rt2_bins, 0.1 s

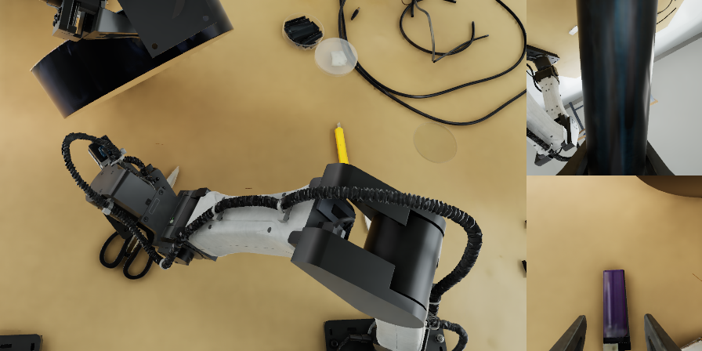R 256 110 32, 56 43 -71, 63 -78 2, 51. L 306 23 383, 1 -90 -44, 86 -22 46, 40. Camera -8 -16 712, 39 -15 -91, -5 -99 14

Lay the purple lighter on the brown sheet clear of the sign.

0 129 129 126 129 128 128 114 128 128 128 128 128 128 255
